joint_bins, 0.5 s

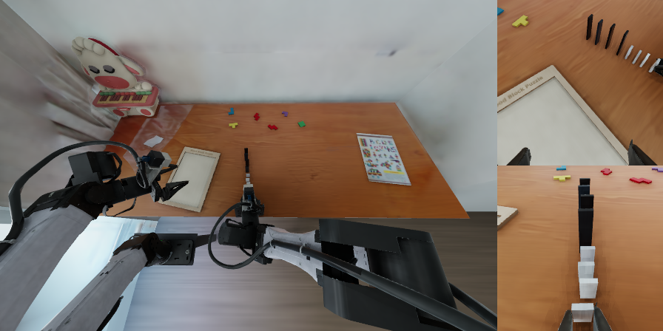R joints 82 118 47 13 67 56, 204 23 27, 93 8 -35, 8 -100 -1, 14. L joints 18 57 31 -39 50 57, 232 251 132, 51 -63 -58, -77 -63 1, 70. Camera 68 15 564, 42 1 -91, 1 -100 -1

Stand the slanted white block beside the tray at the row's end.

129 129 129 125 129 130 0 128 128 128 128 128 128 196
